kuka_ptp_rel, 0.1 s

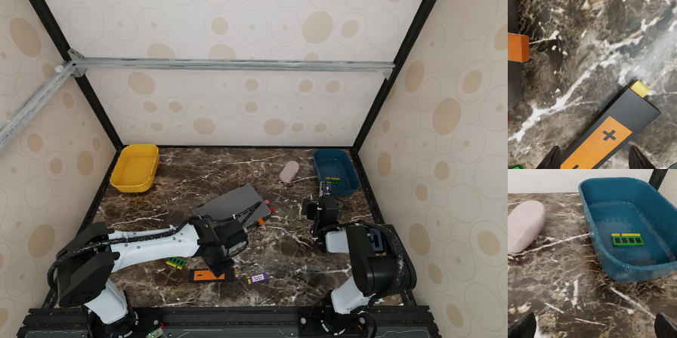R joints 3 90 23 40 14 1, 385 -328 83, 88 -20 -44, -18 -98 9, 93. L joints -61 96 61 -49 -4 -10, 160 41 59, 11 -6 -99, -77 -63 -5, 51. Camera -129 -50 875, 65 -2 -76, -1 -100 2

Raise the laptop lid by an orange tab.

L: PTP_REL {A1 -1.09, A2 2.42, A3 2.65, A4 -1.87, A5 -2.98, A6 -9.64}
L: GRIP(44.9)
